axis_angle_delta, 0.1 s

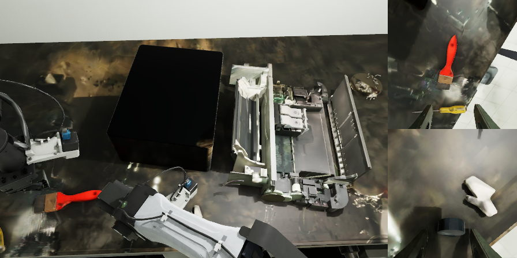R 271 73 23, 24 -23 -94, -68 -74 0, 55. L 331 338 185, 2 -9 -100, -93 -37 1, 52. Camera 100 24 699, 55 -2 -83, -4 -100 0

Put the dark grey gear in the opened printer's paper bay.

right position: 0.1 -0.7 -1.5; rotation: -0.92 0.21 -0.34 0.6; gripper: 5.4
left position: -0.1 -0.1 0.3; rotation: -0.18 -0.98 0.03 0.3; gripper: 5.2
